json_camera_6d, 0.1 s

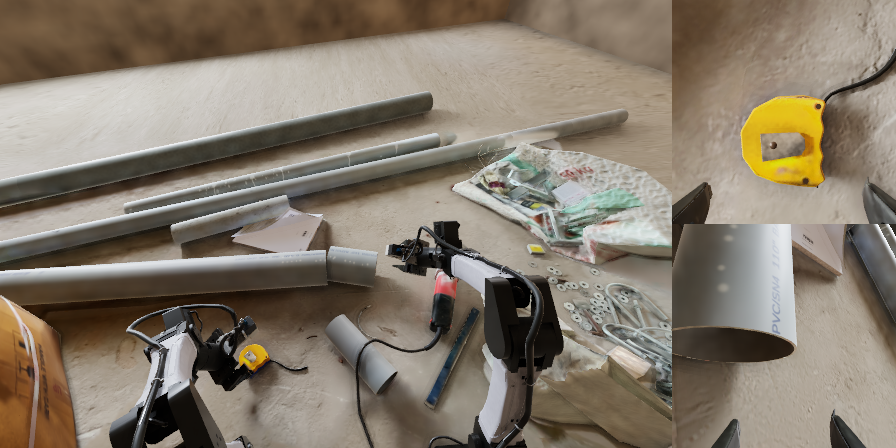R 190 102 929, -61 6 79, 16 -97 20, 51. L -249 347 773, 35 42 83, 68 50 -54, 92. Camera 861, -4 -69 -72
{"right": {"position": [0.190, 0.102, 0.929], "rotation": [-0.777, -0.248, -0.579, 0.162, -0.967, 0.196], "gripper": 0.051}, "left": {"position": [-0.249, 0.347, 0.773], "rotation": [0.645, -0.756, 0.114, 0.679, 0.499, -0.538], "gripper": 0.092}}

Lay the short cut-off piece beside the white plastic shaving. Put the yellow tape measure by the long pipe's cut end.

{"right": {"position": [0.182, 0.093, 0.926], "rotation": [-0.761, -0.224, -0.608, 0.146, -0.973, 0.176], "gripper": 0.050}, "left": {"position": [-0.248, 0.343, 0.773], "rotation": [0.630, -0.771, 0.091, 0.685, 0.497, -0.533], "gripper": 0.092}}
